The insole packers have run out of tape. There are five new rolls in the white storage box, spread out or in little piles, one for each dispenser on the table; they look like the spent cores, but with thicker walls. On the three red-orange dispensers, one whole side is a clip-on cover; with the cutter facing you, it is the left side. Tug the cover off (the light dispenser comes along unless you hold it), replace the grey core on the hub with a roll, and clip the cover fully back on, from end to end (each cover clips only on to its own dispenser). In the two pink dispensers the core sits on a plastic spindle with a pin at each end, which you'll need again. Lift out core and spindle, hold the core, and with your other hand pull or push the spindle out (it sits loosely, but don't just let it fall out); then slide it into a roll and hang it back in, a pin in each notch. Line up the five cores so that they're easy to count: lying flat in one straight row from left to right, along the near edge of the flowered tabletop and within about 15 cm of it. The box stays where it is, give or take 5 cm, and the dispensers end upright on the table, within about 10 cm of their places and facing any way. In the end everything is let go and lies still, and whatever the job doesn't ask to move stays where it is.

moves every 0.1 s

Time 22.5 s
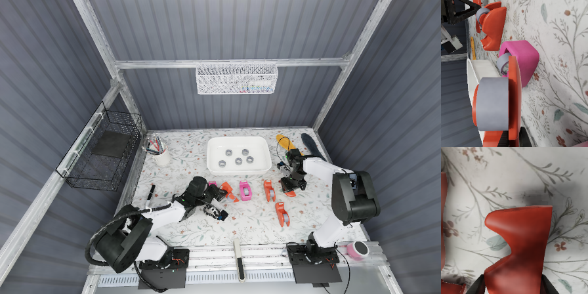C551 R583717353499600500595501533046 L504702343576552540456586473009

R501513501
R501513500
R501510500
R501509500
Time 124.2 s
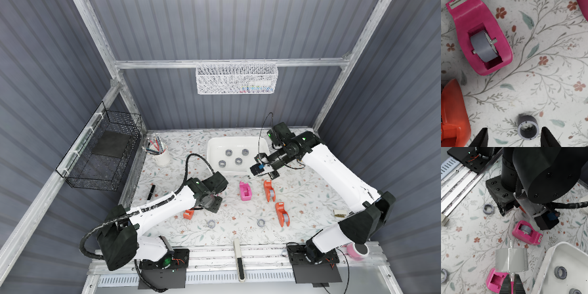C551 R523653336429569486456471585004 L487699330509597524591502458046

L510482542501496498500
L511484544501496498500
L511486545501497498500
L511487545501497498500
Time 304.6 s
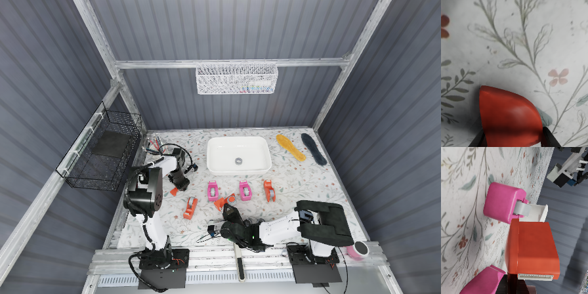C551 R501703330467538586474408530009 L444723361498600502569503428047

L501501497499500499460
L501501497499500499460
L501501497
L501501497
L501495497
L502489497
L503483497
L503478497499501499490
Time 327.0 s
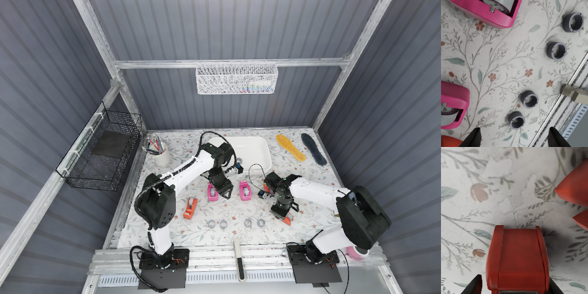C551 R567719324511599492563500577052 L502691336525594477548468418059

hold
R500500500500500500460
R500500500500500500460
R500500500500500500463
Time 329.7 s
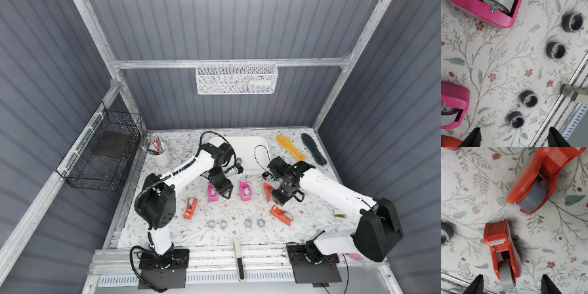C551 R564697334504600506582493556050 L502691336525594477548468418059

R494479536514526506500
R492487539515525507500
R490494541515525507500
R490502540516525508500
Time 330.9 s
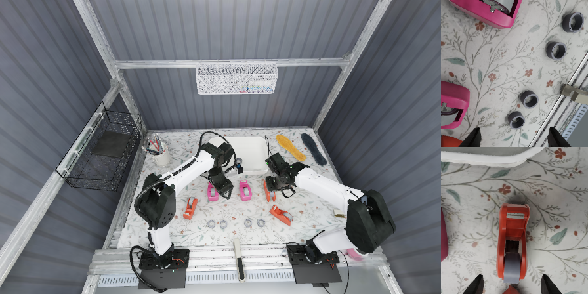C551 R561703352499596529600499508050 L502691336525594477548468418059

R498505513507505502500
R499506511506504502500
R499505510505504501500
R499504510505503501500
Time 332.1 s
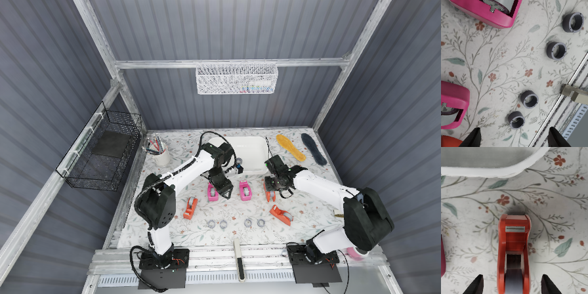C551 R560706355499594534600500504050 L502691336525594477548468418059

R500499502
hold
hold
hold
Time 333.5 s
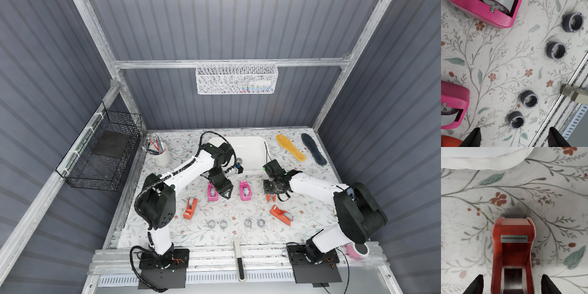C551 R560715355499594534600500503050 L502691336525594477548468418059

R499509501
R500509500
R499508501
R499508501
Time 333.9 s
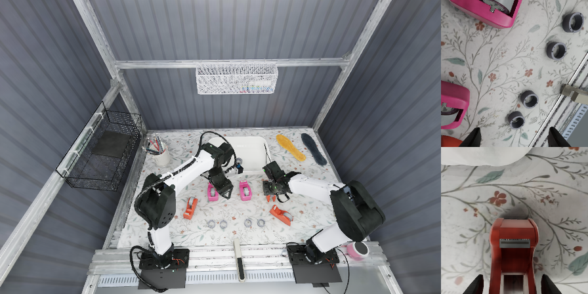C551 R560718355499594534600500503050 L502691336525594477548468418059

R500506501
R500504500
hold
hold
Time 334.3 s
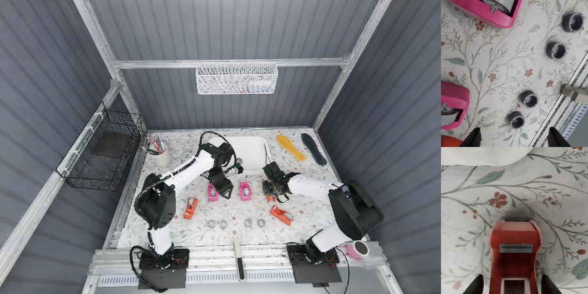C551 R560719355499594535600500503050 L502691336525594477548468418059

hold
hold
hold
hold
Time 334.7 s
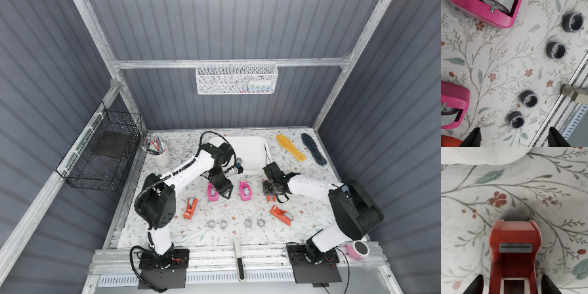C551 R560719355499594535600500503050 L502691336525594477548468418059

hold
hold
R500500500500500501460
R500500500500500501460
R499500500500500500462
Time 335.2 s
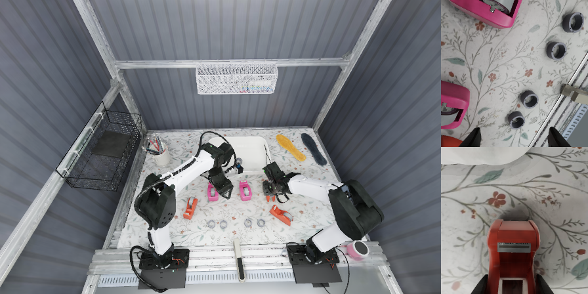C551 R560719355499594535600500503040 L502691336525594477548468418059

R499500500500500500462
R500500500500500500462
R500500500
hold
R500493499
R500487499
R514481499500505500490
R528476500500511500490
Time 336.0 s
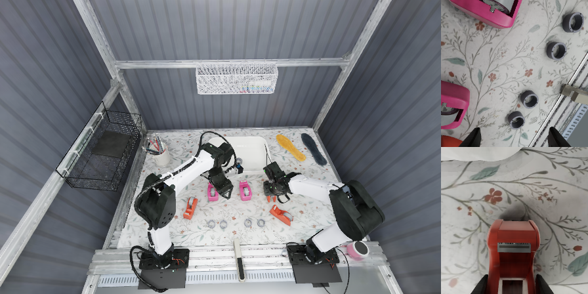C551 R563718355500594533600499501040 L502691336525594477548468418059

R537472502501515501490
R539471503502517501490
R539473502502517501490
R538474502501517500490
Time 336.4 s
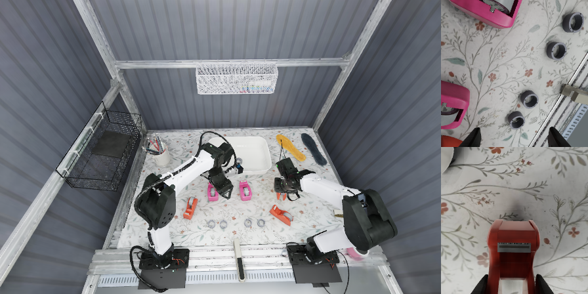C551 R576713354506594533599500483040 L502691336525594477548468418059

R538474503501520500490
R537473504502523500490
R511482503503524500490
R485492501503524500490
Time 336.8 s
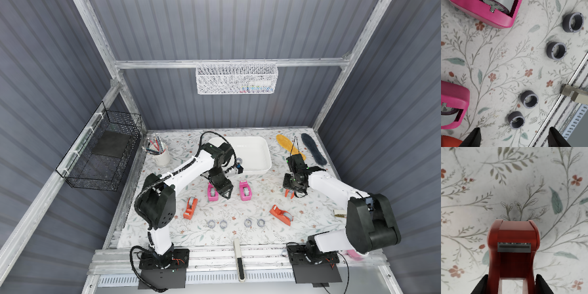C551 R585709354513594530592499462040 L502691336525594477548468418059

R478495501502518500490
R473501501502518500490
R473503502502520499490
R472503503503519499490
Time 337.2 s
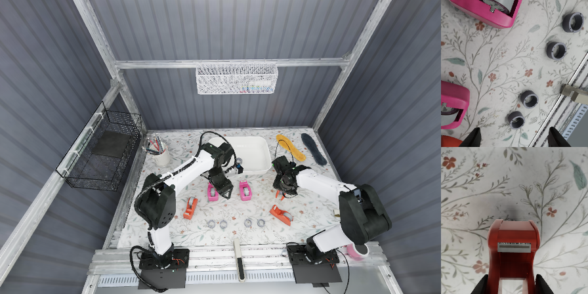C551 R575712353517595527587499450040 L502691336525594477548468418059

R470503503503517499490
R478501504504517499490
R481499505504516499490
R484499504503514499490
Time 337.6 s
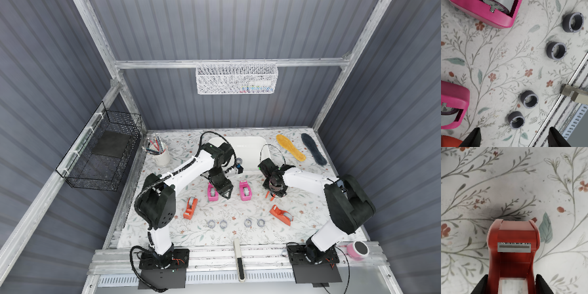C551 R566716353519595526580500439040 L502691336525594477548468418059

R488498503503511498490
R491497502503509498490
R495498502502507497490
R498499502502505497490
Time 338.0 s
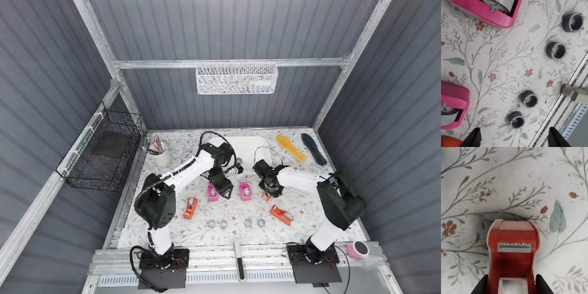C551 R562718353521595525575501434040 L502691336525594477548468418059

R500498503502503497490
R500499503502502497490
R500500503502501498490
R500501503502501498490
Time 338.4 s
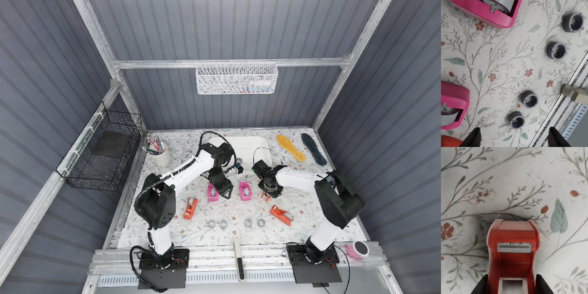C551 R562719354521594525574501432040 L502691336525594477548468418059

R500500502502501498490
hold
hold
hold
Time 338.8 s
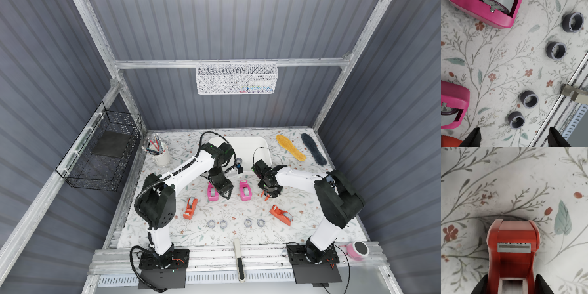C551 R562719354521594526573502432040 L502691336525594477548468418059

R502500499
R502500499
R502500499
R502499499
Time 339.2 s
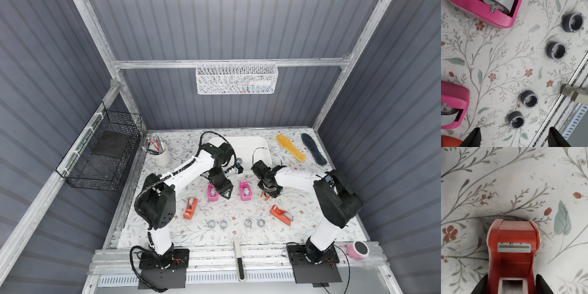C551 R562719354522594526573502432040 L502691336525594477548468418059

R502499499
hold
hold
hold
hold
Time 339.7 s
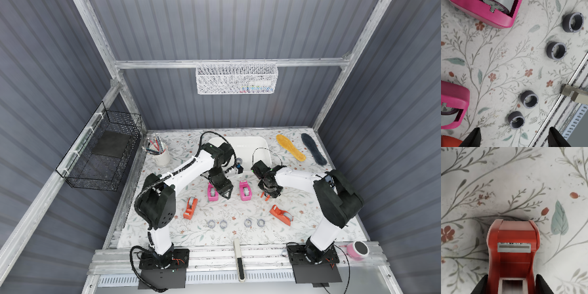C551 R562719354523594526573501432040 L502691336525594477548468418059

hold
hold
R499499500500500500514
R499499501500500500512
R499499501500500500510
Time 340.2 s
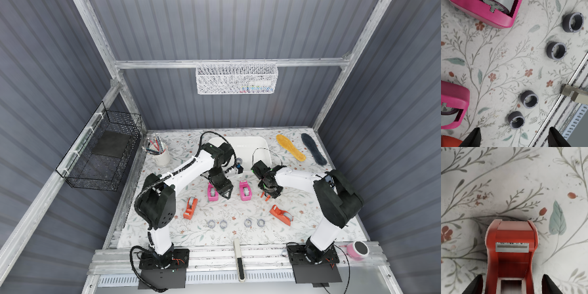C551 R563719354524594526573500432051 L502691336525594477548468418059

R498499501
R498499502
R498500502
R499489501
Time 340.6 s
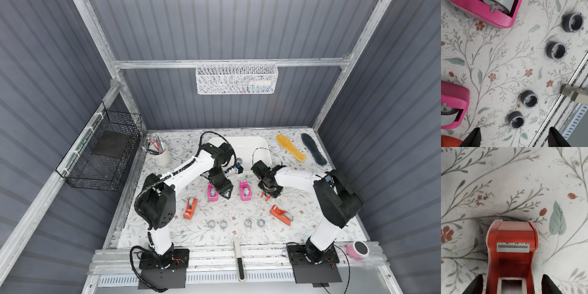C551 R563718354524594526573500432050 L502691336525594477548468418059

R500479501
R500470500
R501464499499500502500
R502460498492500506500
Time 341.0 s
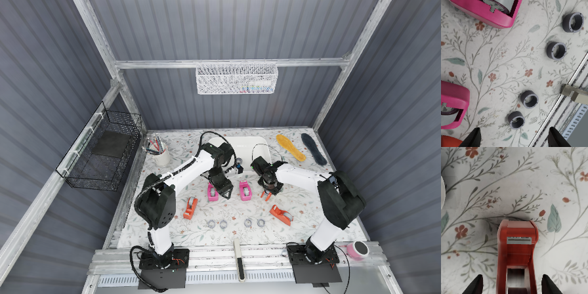C551 R562711355524594525573500432050 L502691336525594477548468418059

R502460497485500510500
R501466496479499515500
R501474491475498516500
R498490486472496518500
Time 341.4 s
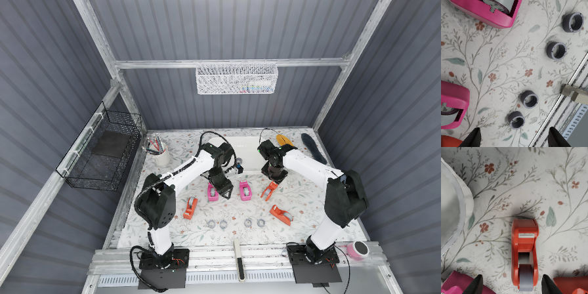C551 R562699360512598514571501430050 L502691336525594477548468418059

R495501485471496520500
R493510486473496522500
R491511489476497523500
R489508490483497520500
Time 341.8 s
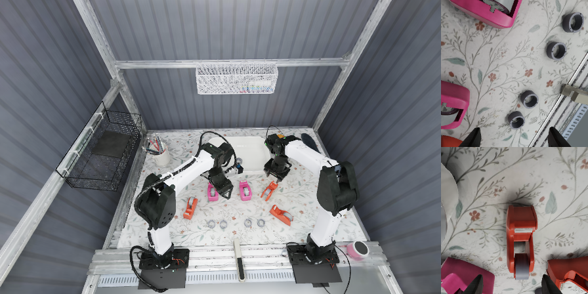C551 R563702359496599490572496430050 L502691336525594477548468418059

R489506491489497515500
R490505492493498511500
R492506494495498509500
R494509495495499507500
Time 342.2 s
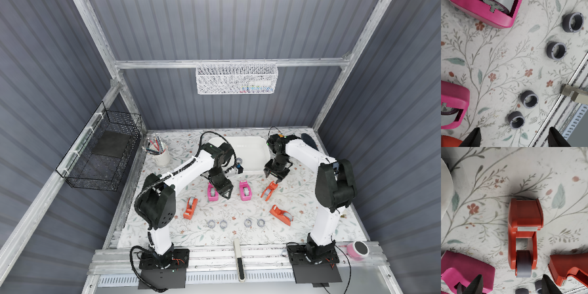C551 R561704358489598485573497432050 L502691336525594477548468418059

R495511496496499506500
R495511496496500506500
R496509496497500506500
R497507496497500505500
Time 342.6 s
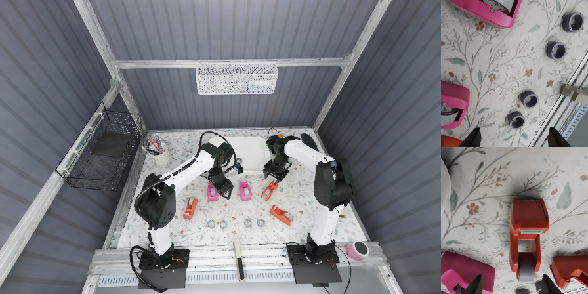C551 R561705358488598483573497432050 L502691336525594477548468418059

R498505496497500505500
R497505496498500505500
R497504496498500504500
R497504496498500504500
R498503496498500504500
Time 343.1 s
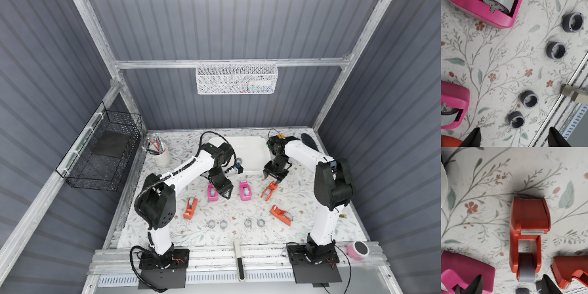C551 R560706358486597482573498432050 L502691336525594477548468418059

R499502498498500503500
R499501499
hold
hold
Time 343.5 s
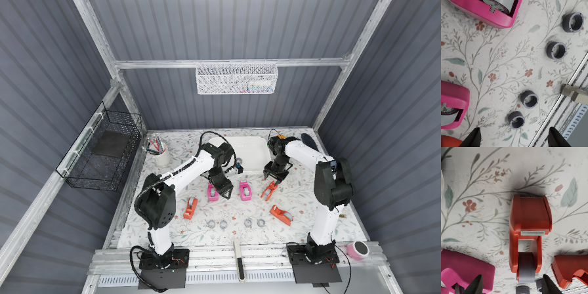C551 R560707357484597481573499432050 L502691336525594477548468418059

hold
hold
R501505499501501499471
R501510498501501499471
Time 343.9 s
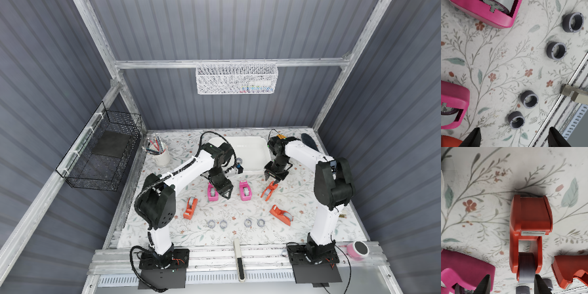C551 R560707357483597481573499432030 L502691336525594477548468418059

R502516498500502499484
R502516500
R501512502
R500512502
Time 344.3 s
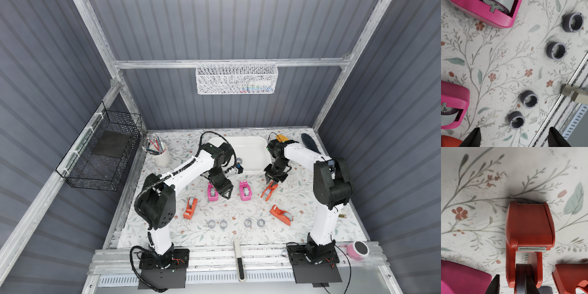C551 R560712356484597480573498432022 L502691336525594477548468418059

R500511502
R501511501
R501511501
R501510500
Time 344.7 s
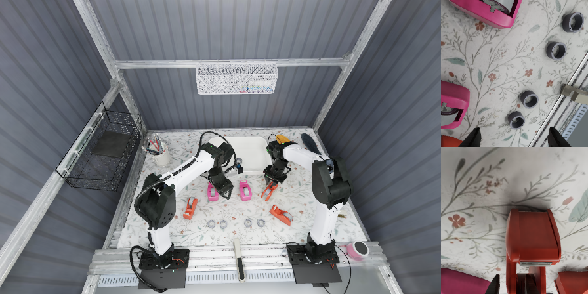C551 R560714356483597480573499432022 L502691336525594477548468418059

R501511501
R501508500
R501506500
R501503500
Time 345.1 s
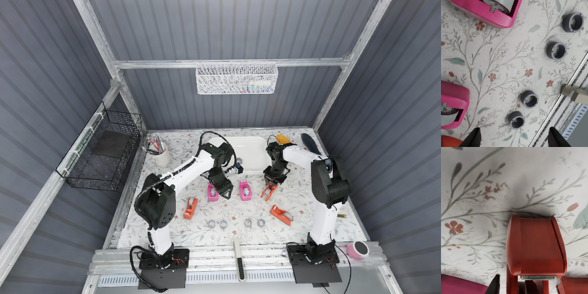C551 R560716357483597481573499432022 L502691336525594477548468418059

R501502500
R501502499
R501502499
R502502499
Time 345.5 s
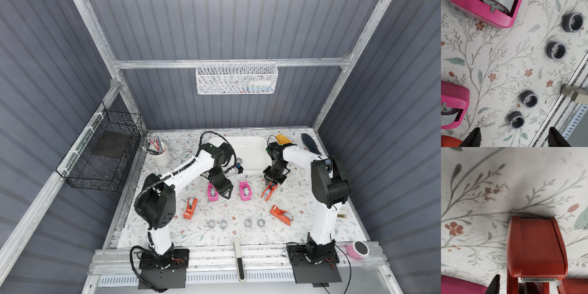C551 R560716357483597481573499431022 L502691336525594477548468418059

hold
hold
hold
hold
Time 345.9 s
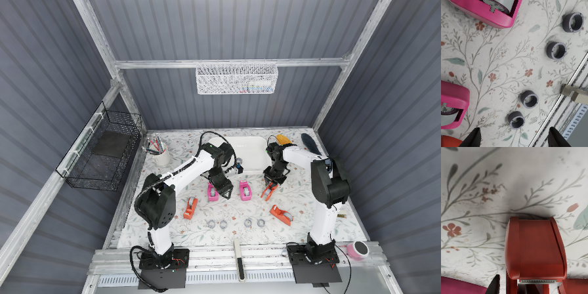C551 R560717356483597481572499431022 L502691336525594477548468418059

R500500500501499500479
R500500500501499500479
R500499500500499500492
R501499500500500500492
R500499500500500500492
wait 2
R500494500
R500489500
R500485500
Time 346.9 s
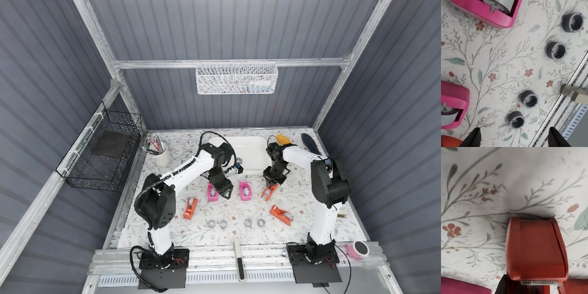C551 R560717356483597480572498431009 L502691336525594477548468418059

R499480499
R499476501502498500492
R499473502503496501492
R502469502507489501492
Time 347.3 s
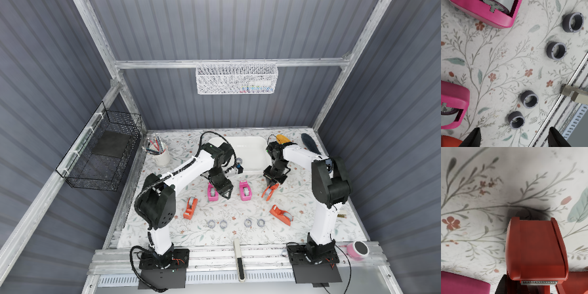C551 R560714356484596479573498432009 L502691336525594477548468418059

R504466501511482502492
R506466501514477502492
R506468501515474503492
R506473498514473502492
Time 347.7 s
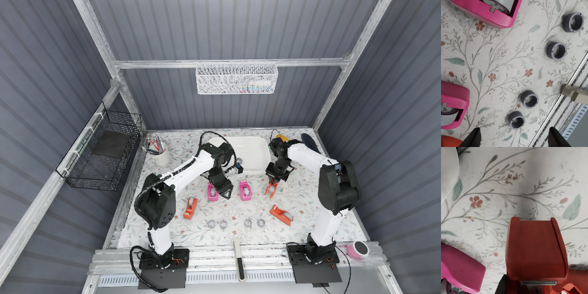C551 R561706357484598488585507448009 L502691336525594477548468418059

R506478496513473501492
R505479497513472501492
R502478498515472501492
R499477499516472501492
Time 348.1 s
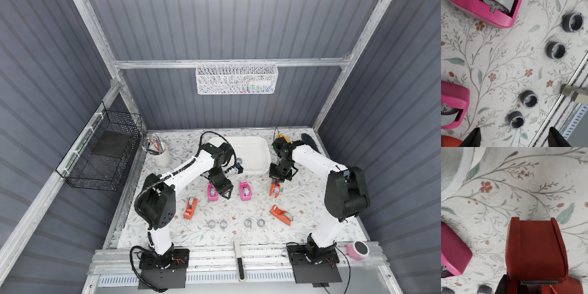C551 R563702355485599494595512471009 L502691336525594477548468418059

R497477499516472501492
R493477499517471501492
R491478500517471501492
R489480499517471501492
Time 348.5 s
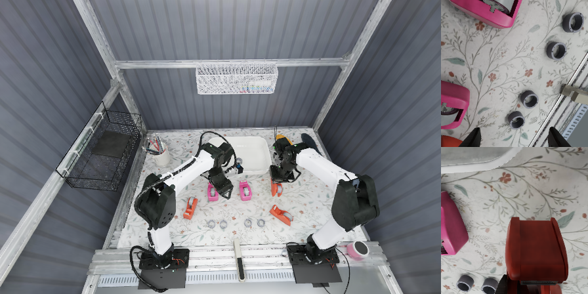C551 R562697353485599501599515498009 L502691336525594477548468418059

R488481500518471501492
R486483499518472500492
R485484500519472500492
R483485501519473500492
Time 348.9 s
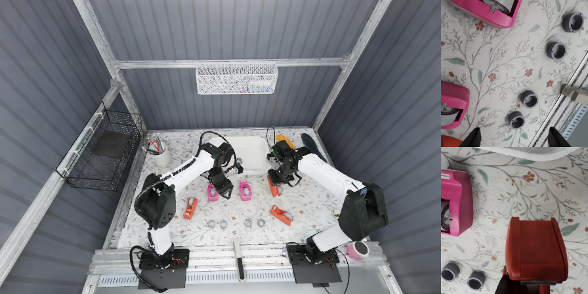C551 R558695351484598509596513526009 L502691336525594477548468418059

R482485502519473500492
R480486502520473500492
R479486502520473501492
R479487502520473501492
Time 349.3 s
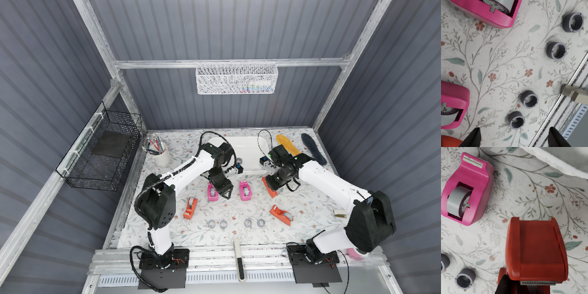C551 R554694348482597516585507551009 L502691336525594477548468418059

R478487504521474501492
R477487505522474500492
R476488505522474500492
R476487506522474500492
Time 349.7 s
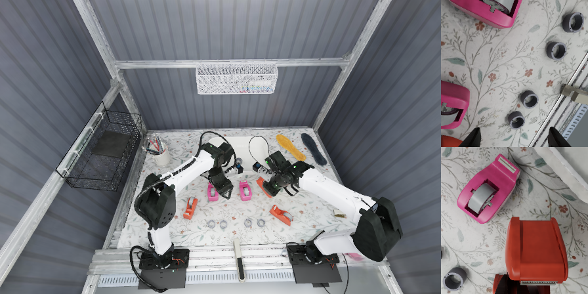C551 R548694346479595524569497572009 L502691336525594477548468418059

R476487506522475501492
R477487507522477501492 L487494501500495499500
R478486507521479501492 L473488502500491498500
R479485508519482502492 L463483502500487497500
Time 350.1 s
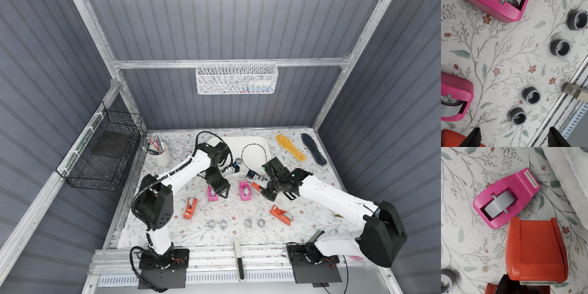C551 R544695344476592531551485585009 L497690337526594478552467421059

R479485509519483502492 L460477500500486496500
R479485508519483502492 L461477498499487496500
R479486507519483502492 L463481496498488496500
R477486506520481502492 L463482496497486496500
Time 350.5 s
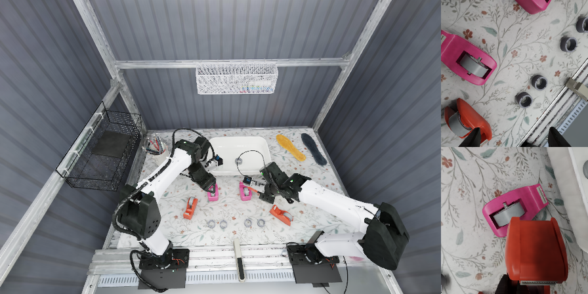C551 R540696343473589536536475590009 L483683339533593485564467431059

R474486506522480502492 L463482496497484495500
R472485506523478502492 L490490499497483495500
R472485506524478502492 L518500501497484494500
R477482509520484503492 L528506500497489495500
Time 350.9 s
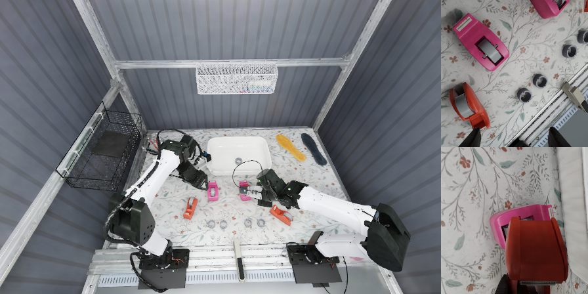C551 R536698341468586541517463591009 L477680339537592489573464442059

R477481509520485504492 L536509505498489495500
R475481509521484504492 L539510510500486495500
R477482507519486504492 L537510511500487496500
R476483506520485503492 L541514511500487496500
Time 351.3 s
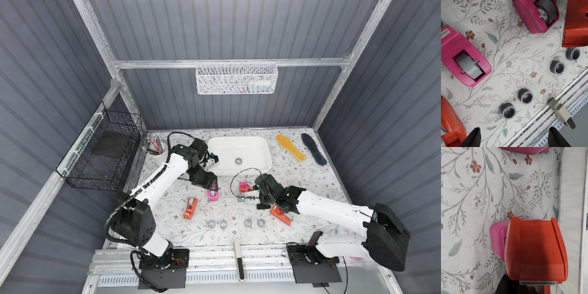C551 R531700340464581545500451587009 L489683339541591492577460451059

R475482507521484503492 L542515514500485496500
R476482507520486504492 L537516513499487496500
R474483507521484504492 L528516512500490497500
R472483507523483503492 L519515511501492498500
